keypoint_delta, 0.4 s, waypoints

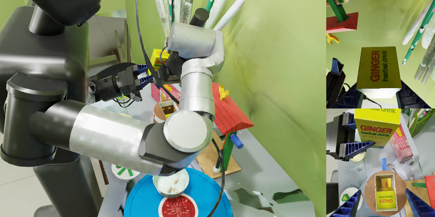R 25 527 706, -22 80 56, 96 7 27, 77. L -30 543 821, 94 -31 11, -17 -17 97, 47. Camera 851, 0 67 75, 100 0 0

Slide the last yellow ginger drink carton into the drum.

R496412558477463526485491516 L500500500508508456492492544
